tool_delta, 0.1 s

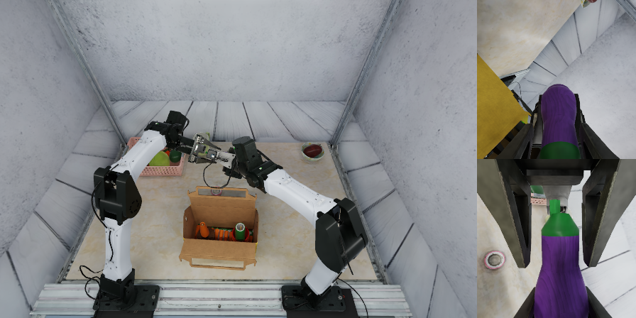R -37 624 556, -45 52 73, 32 -66 68, 41. L -81 610 558, 94 34 -11, 32 -66 68, 48. Camera 875, 0 75 66, 100 -1 0

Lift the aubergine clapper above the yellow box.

R500500500500500500494 L501501500500501500502
